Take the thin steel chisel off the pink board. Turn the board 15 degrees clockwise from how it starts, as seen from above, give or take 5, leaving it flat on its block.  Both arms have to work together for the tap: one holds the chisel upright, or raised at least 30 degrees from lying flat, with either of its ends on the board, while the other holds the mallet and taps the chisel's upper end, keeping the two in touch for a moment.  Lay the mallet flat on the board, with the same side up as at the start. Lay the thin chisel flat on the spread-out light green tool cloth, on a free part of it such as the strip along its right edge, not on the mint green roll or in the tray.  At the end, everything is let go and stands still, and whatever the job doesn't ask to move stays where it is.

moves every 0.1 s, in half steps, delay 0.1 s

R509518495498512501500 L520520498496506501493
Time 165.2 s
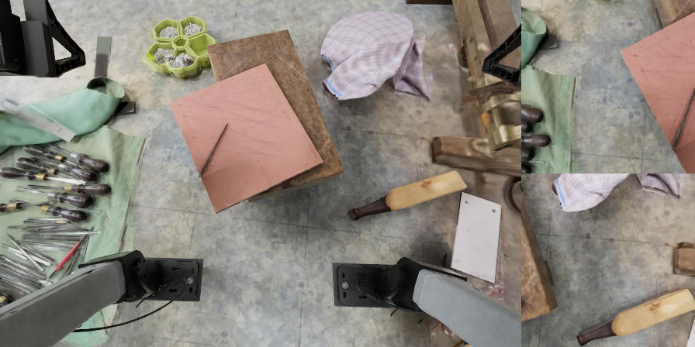C573 R577561301504587549600498496092 L433562305502588548600500497092

R518534490497526503500 L541542497492512502493
R531560480497546505500 L568570495487520504484
R543568472497562505500 L584582492485524505487
R553576462497574505493 L593590489483526505482
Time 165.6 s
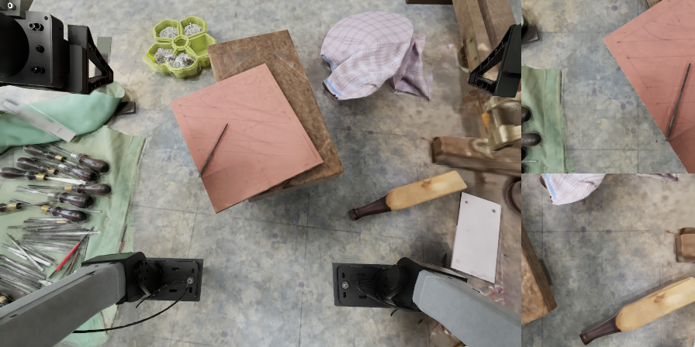C573 R579569300507589545599500484092 L442571305505591540599500487077

R558580463497580505493 L593592489483524505487
R559584462495584506494 L591592490483524505482
R559582462495586506500 L590598493481524506487
R559582462497586505495 L578590496481520506487
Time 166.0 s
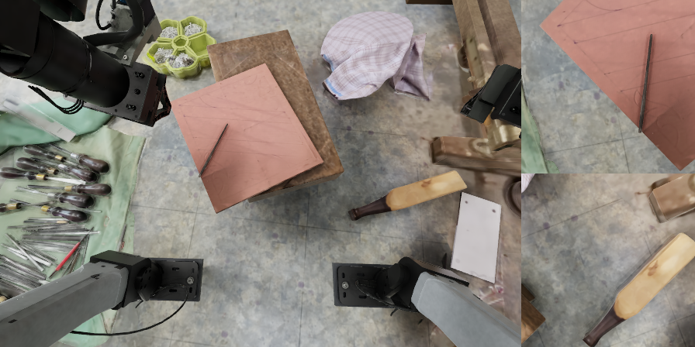C573 R586585295519592535586501449085 L458587303509595529595500468053

R559582462499586503500 L566576496485516505492
R558582463497584503500 L537542499492506502500
R558584465495584504500 L516520499
R551574469495572504500 L503506503
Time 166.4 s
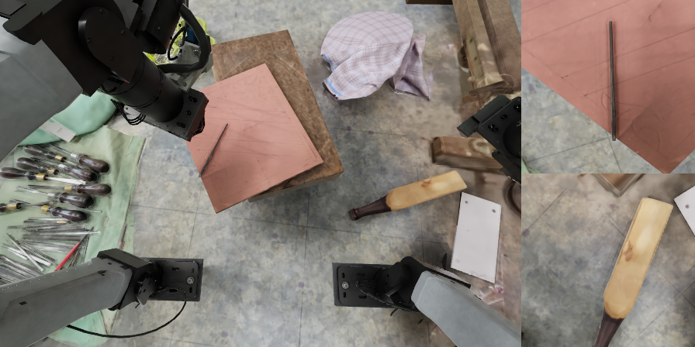C573 R594599290528594521558501419081 L468598302509598520591500459042

R542562472496562501500 L503504503
R528532483499540498500 L503504503
R518514490501524496500 L503504503
R513502496503514495500 L503504501
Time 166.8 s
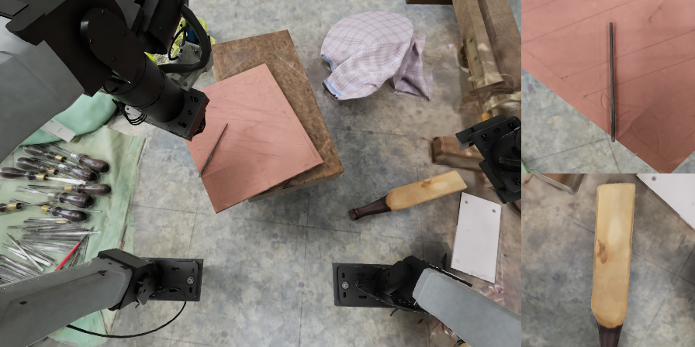C573 R599609286530595510534499406081 L468598302509598520592500460042

R511502496501508496500 L500504500
R510502497501506496500
R510500497501506496500
R507500496
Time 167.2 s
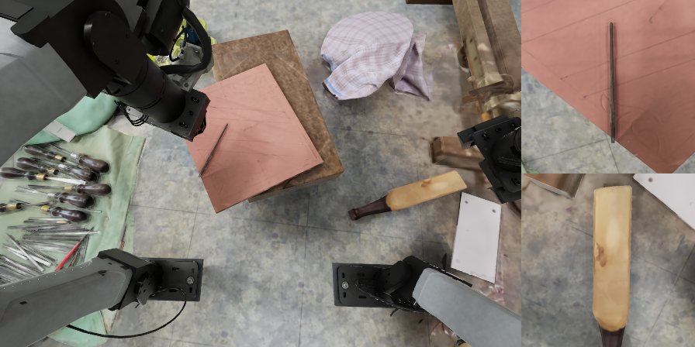C573 R599609286531595510531500405081 L469598302509598520592500460042

R506500498
hold
hold
hold
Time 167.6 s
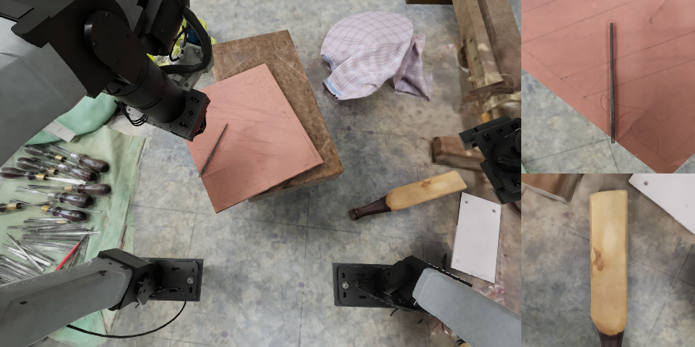C573 R600609286532594509530499404081 L469598302509598520592500460042

hold
R503526501 L503534503498500501500
R505554503 L507566508494500502500
R506588498 L506604506489500506500
R505608496495498504500 L508622506485498507500
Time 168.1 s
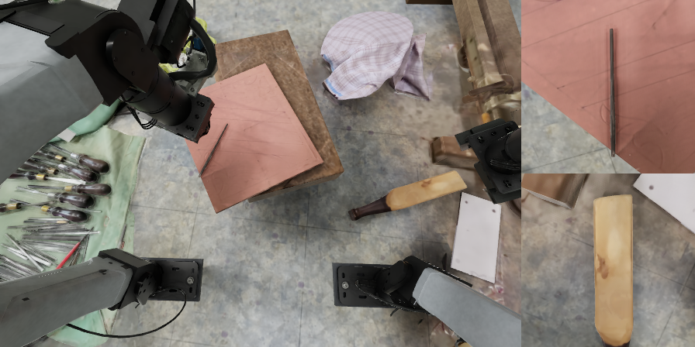C573 R602614287534593512529501404081 L469605304509598520592500460042

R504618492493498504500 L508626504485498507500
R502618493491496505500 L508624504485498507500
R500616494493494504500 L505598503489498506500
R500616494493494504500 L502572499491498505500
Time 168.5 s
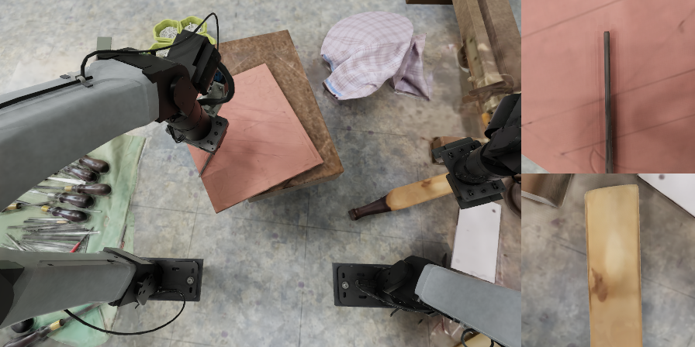C573 R604634288534593511527502404081 L471627306506599513592500461042

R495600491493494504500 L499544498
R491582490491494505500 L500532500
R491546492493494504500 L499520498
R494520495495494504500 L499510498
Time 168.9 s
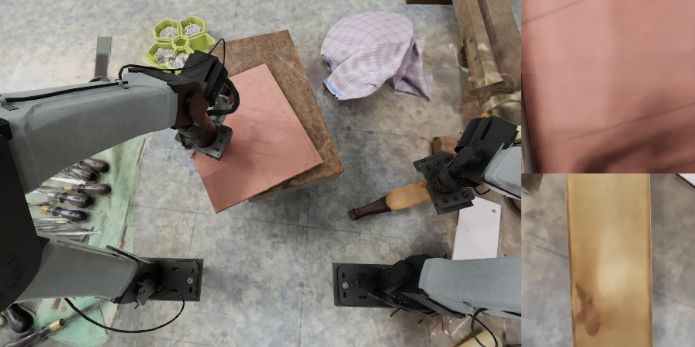C573 R604650287534594509527500404081 L471636306504599511592500461042

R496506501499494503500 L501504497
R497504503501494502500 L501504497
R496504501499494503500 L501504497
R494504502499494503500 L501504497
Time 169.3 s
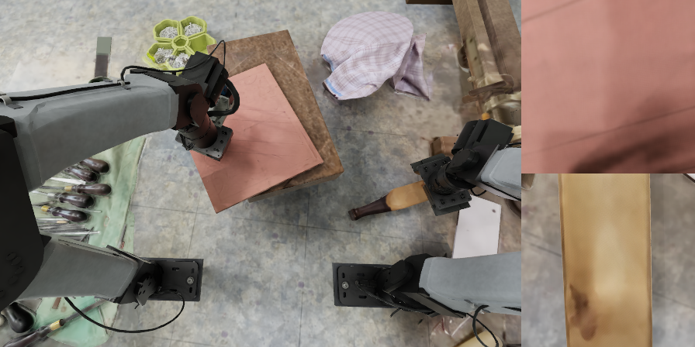C573 R604651287534594509527500404081 L471636306504599511592500461042

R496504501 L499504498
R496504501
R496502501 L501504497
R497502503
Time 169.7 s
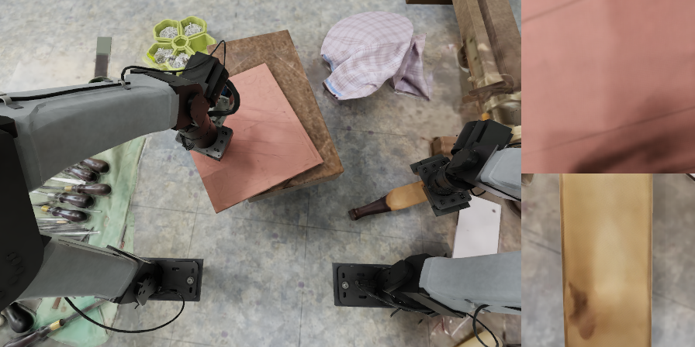C573 R604651286533594509529499404081 L471636306504599511592501461042

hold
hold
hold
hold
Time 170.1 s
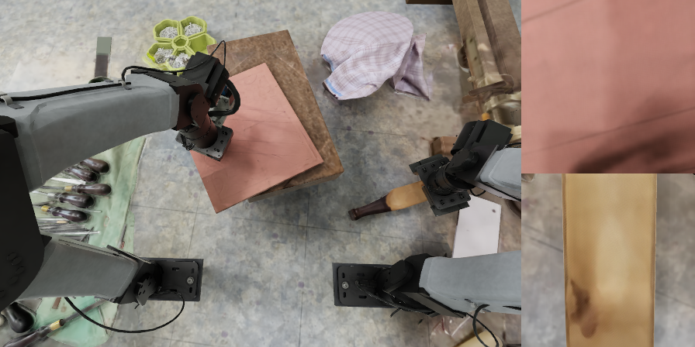C573 R603652287532594509530499404081 L471636306504599511592501461042

L497466499499500498500
L493428498
L479382507509500495500
L475340533527500487500
L472326551537500484500
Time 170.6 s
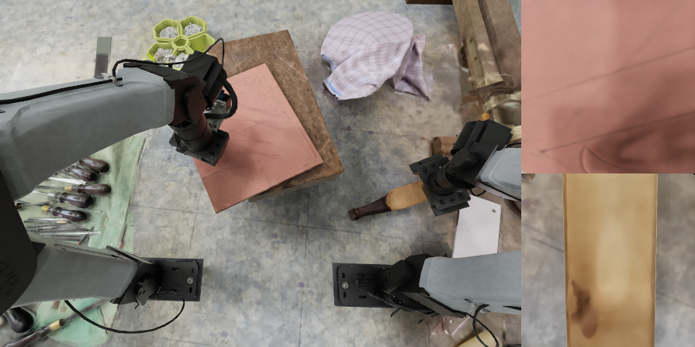C573 R603652287532594509530499404081 L468630302501600504592501462042

L468338544535502485500
L480390529524504488500
L491428519516506491500
L500452513513506494500
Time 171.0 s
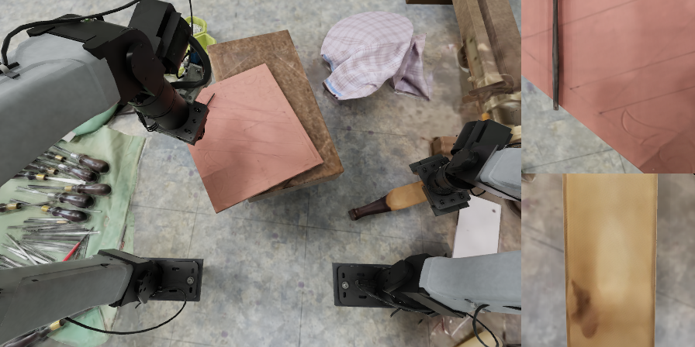C573 R603652287532594509530499404081 L464613306505599516593501463042

L500456513511504494500
L498456513513504494500
L498456513513502494500
L500462513511502494500
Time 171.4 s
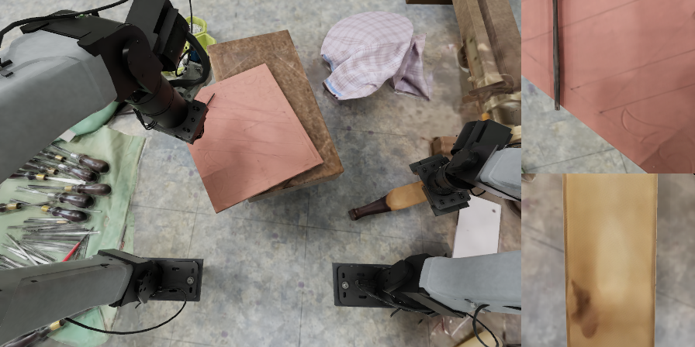C573 R603652287532594509530499404081 L464611307506598516592501462042

L501474508507502496500
L501490502
hold
hold
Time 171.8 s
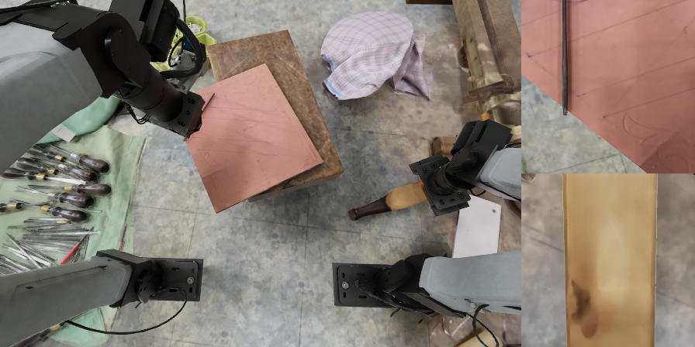C573 R603652287532594509530499404081 L464607308508598520592500461042

hold
L496524520498500501500
L494548540494502502500
L491584564491504505500
L488612575485506507500
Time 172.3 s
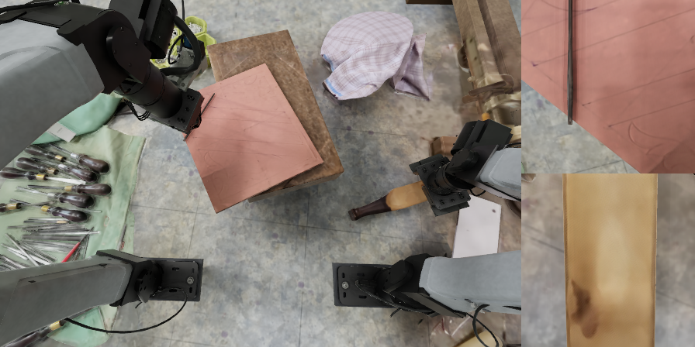C573 R603652287532594509530499404081 L463610312508597521592500461042

L489616577483506507500
L488610575485508507500
L493586559491508505500
L494570542492506502500
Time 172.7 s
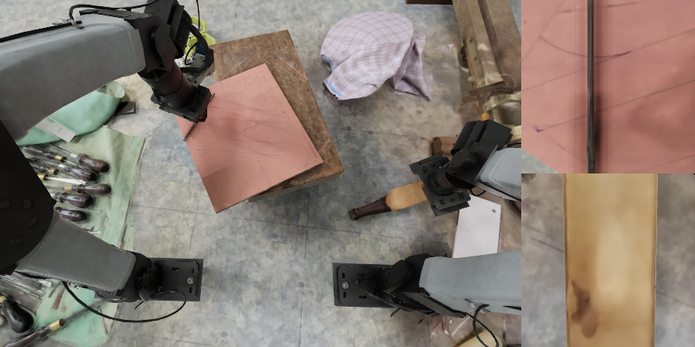C573 R603652287532594509530499404081 L461627324506599513591500459042

L498554521496504501500
L500550515
L501538502
L500534494494502502500
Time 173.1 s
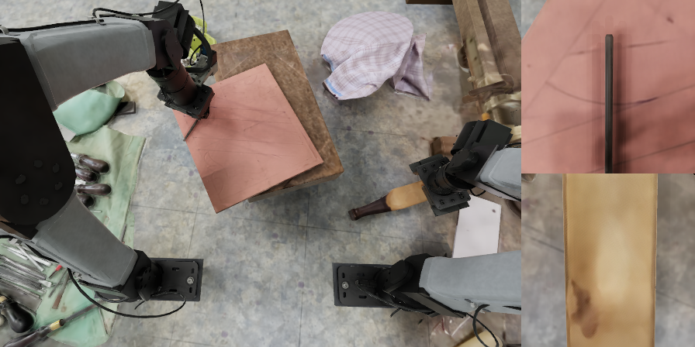C573 R603652287532594509530499404081 L461632329506599513590501457042

L499532490492500502500
L499532490492500502500
L499532490492500502500
L499532490492500502500
L499526490494500502500
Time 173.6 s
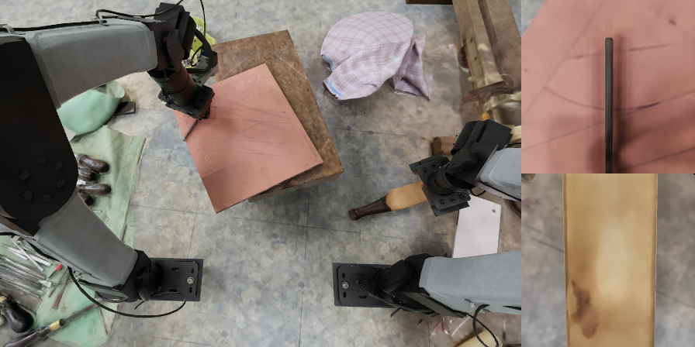C573 R603652287532594509530499404081 L461634329506599513590500457042

L499518492
L499512492
L499510492
L500506494
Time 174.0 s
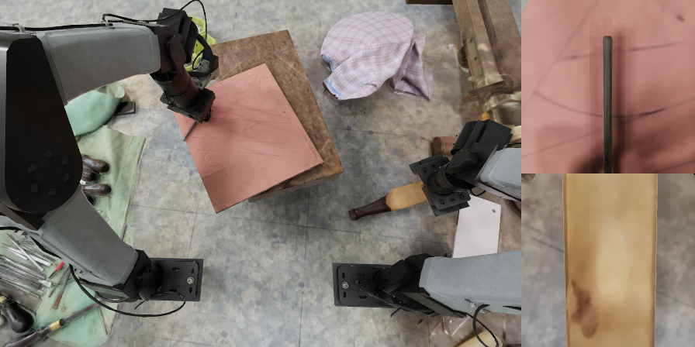C573 R603652287532594509530499404081 L461636329505599511590500457042

L500506494
L500506494
L498504494
L498504494
L498504494
L498504494
L498504494
L499502496
hold
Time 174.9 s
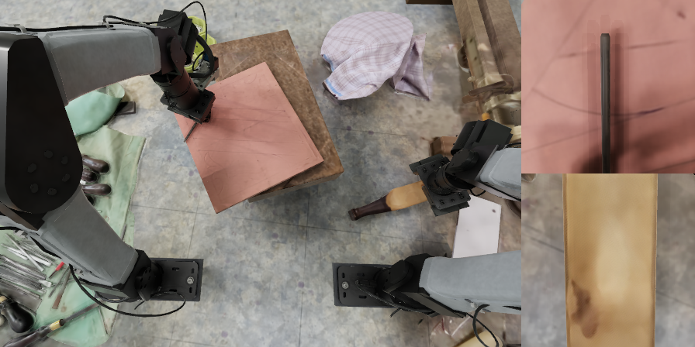C573 R603652287532594509530499404081 L461636329505599511590500457042

hold
hold
R500518500 L499500498498500501460
R500538500 L500500500498500501460
R495558491 L499500503500500500483
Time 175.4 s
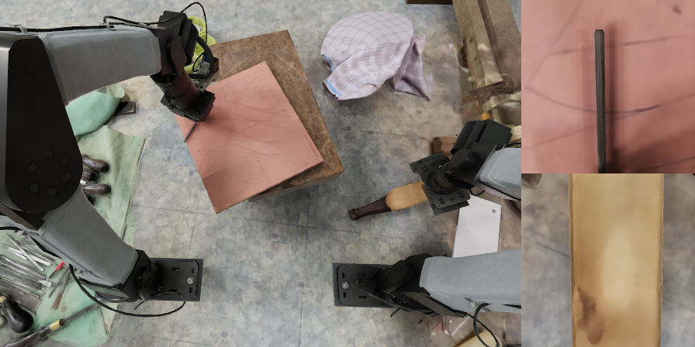C573 R604653288533594511530501404081 L461637328506599510590499457011

R492566482493500504500 L497498505
R490558482493500504500 L499498504
R491548486
R494528487 L493468504
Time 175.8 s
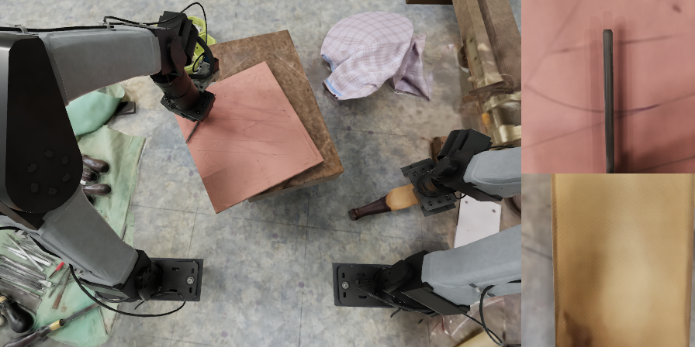C573 R604662288533594510530500404081 L461637328506599510590499457005

R494514489 L487436506
R495506491 L475434512505484496496
R496504493 L464438526515468493496
R496504493 L454442533520454490496
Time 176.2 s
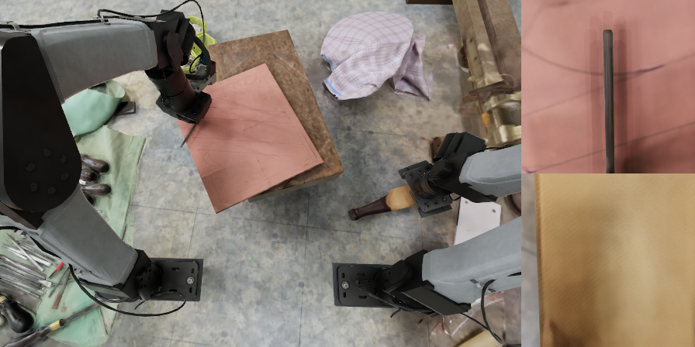C573 R604664287532594510530500404081 L458635324504600503592497460005

R496504493 L449446531519448488496
R496504493 L445452526519446488496
R496502495 L446462521519444486496
R499502496 L449466516517444486496
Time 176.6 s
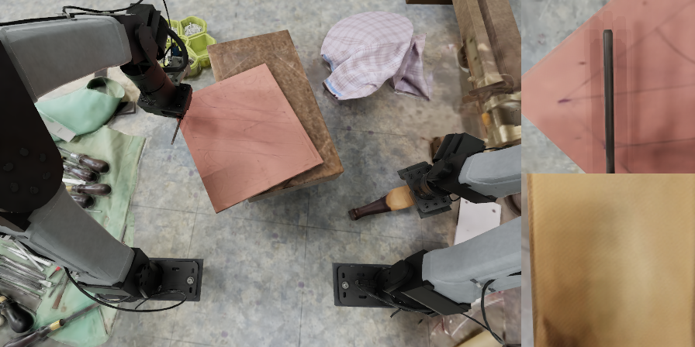C573 R604665287532594509530499404081 L449633327504600507599497484005

L450468514516444484496
L450466516516446484496
L451466518516446484496
L464482520517456486496
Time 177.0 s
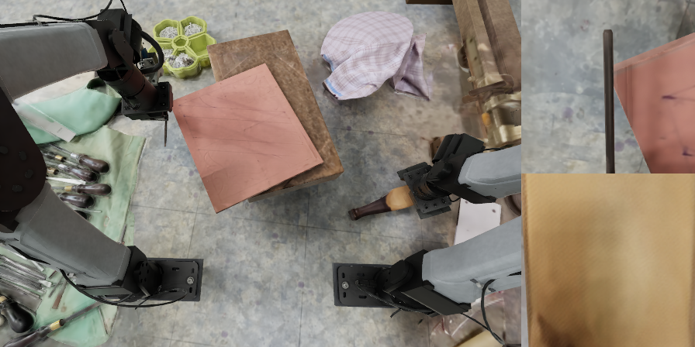C573 R603665286532594509530499404081 L439634326505599509599494512005

L479498521517466488496
L499514517514478491496
L509528516510488493496
L510520512506492492496
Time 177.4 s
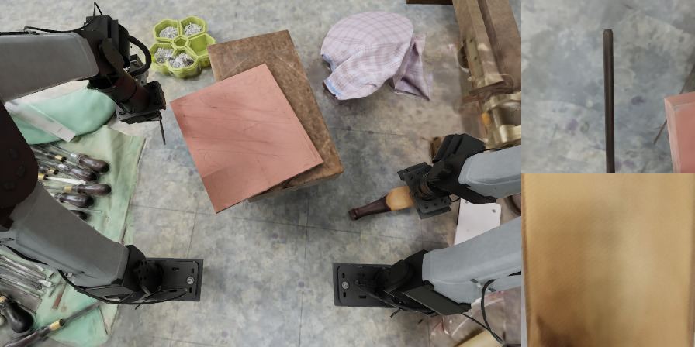C573 R603665286532594509529499404081 L435638329505599516596491527005

L510508505504496492496
L509492508506498494496
L509486514509498495496
L509484514509498495496
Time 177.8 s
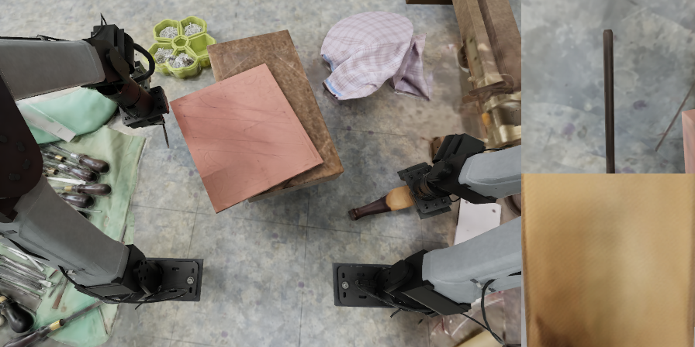C573 R603665286532594509529499404081 L435641328505599514595490529005

L508484512509498495496
L507486508507500496496
L504486507505500496496
L502484508
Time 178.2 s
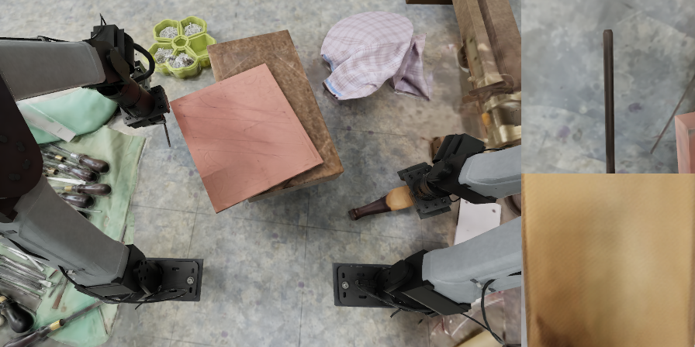C573 R603665286532594509529499404081 L436641328507598516595488530005

L502486508
L501486508
L498488507
L497492505
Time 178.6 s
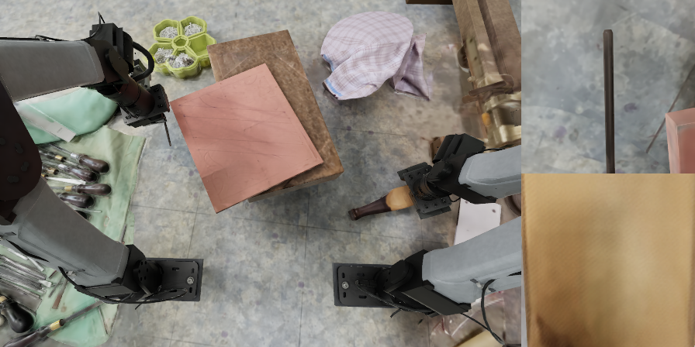C573 R603665286532594509529499404081 L436640329508598517595487530005

L499496503
L499496503
L499498503
L499498503
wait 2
R500500500500500500460 L519498515
R500500500500500500460 L539498530
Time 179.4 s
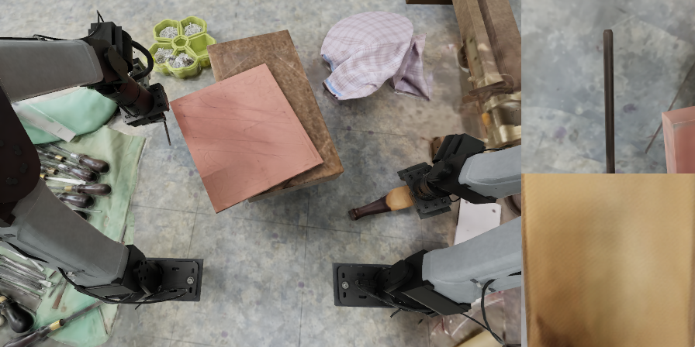C573 R603665286532594509529499404071 L436640329508598518595487530005

R500500500500500500460 L551498543500506500496
R500500500499500498460 L556506545498514501496
R500500500499500498460 L556522537492518502496
R500500500499500498460 L559528534492522501496
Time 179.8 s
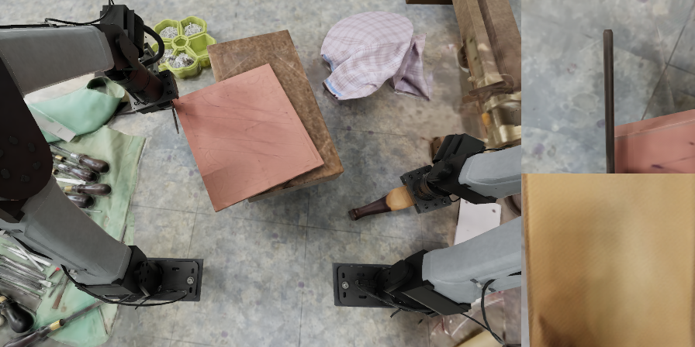C573 R603665287532594509530499404054 L443636337509597522596486525005

R498478501 L565530534492526501496
R498458501 L567532533492528501496
R501428504 L563534526491526499496
R508404518507502496490 L557536520491524499496
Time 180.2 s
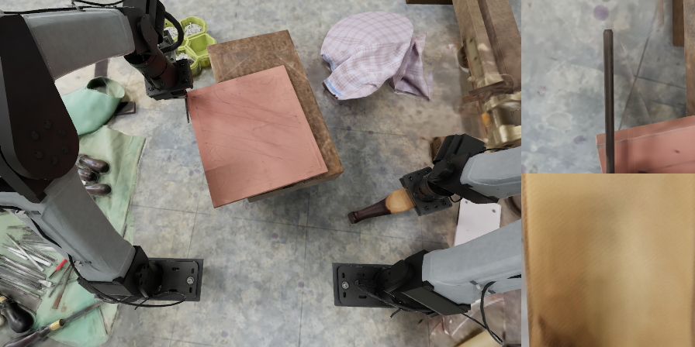C573 R602664283529596504530495405054 L451635344510597521598487514005

R516392537516502491490 L548538512489520499496
R517386555519498488490 L535540506489516499496
R515382567519494488490 L525540498491510499496
R512382570519492488490 L519540494491508497496
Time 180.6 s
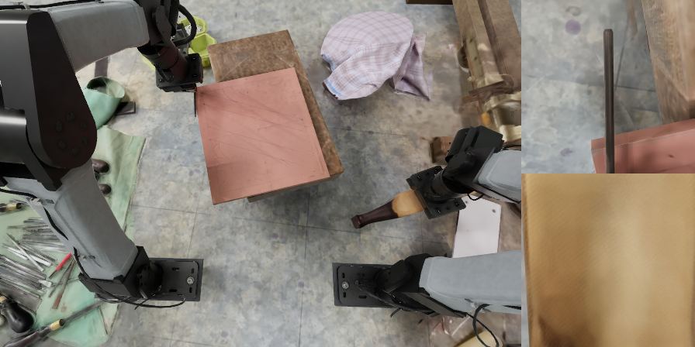C573 R599652281527596501531492405054 L456635347511597520599488507005

R498374580522480489490 L505508490489506497496
R486366588522468489490 L492474488489506497496
R472360597522456491490 L499448490501510496496
R467356603522450491490 L510430499515512495496
